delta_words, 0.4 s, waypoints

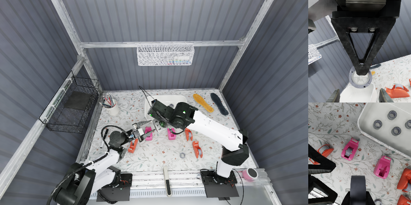R 23 587 342, -24 86 46, 88 -1 48, 18. L -25 612 336, 91 -22 34, 41 51 -76, 49. Camera 886, -1 77 63, 100 1 0

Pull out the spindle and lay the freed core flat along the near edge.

R down 1 tipaway 0 close 18 L right 32 up 3 away 13 tipaway 2 tipright 2 open 1
